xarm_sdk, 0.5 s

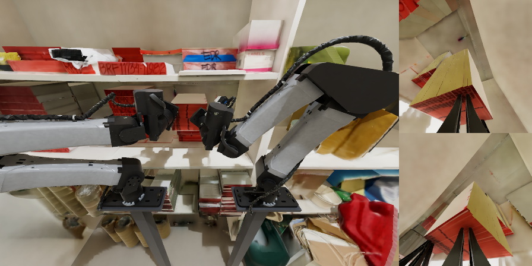R 232 -7 246, 98 16 11, 19 -71 -68, 10. L 232 114 256, 99 -10 -5, 0 -44 90, 9. Camera -247 0 413, 87 0 -49, 0 -100 0
right.set_servo_cartesian([232.4, -6.7, 245.5, -80.9, -46.4, -87.5])
right.set_gripper_position(92)
left.set_servo_cartesian([232.1, 113.8, 255.6, 92.9, -25.9, 83.2])
left.set_gripper_position(85)

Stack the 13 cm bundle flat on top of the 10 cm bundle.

right.set_servo_cartesian([257.0, -1.0, 247.3, -81.3, -48.1, -87.3])
right.set_gripper_position(93)
left.set_servo_cartesian([251.9, 109.6, 258.1, 92.2, -21.2, 82.8])
left.set_gripper_position(94)
